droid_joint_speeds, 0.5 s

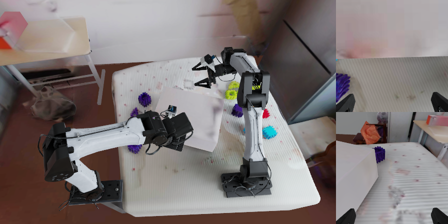R joints -1 145 126 -72 -72 -93, 490 -156 120, 1 95 -31, 100 0 4, 95. L joints -72 91 75 -60 -18 -49, 153 6 149, 37 -14 -92, -36 -93 0, 95. Camera -172 22 865, 53 -3 -85, -7 -100 -1

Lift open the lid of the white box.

[0.00, 0.01, -0.06, 0.03, 0.00, 0.01, 0.00, 0.00, -0.01, -0.01, 0.01, -0.01, 0.00, 0.00]
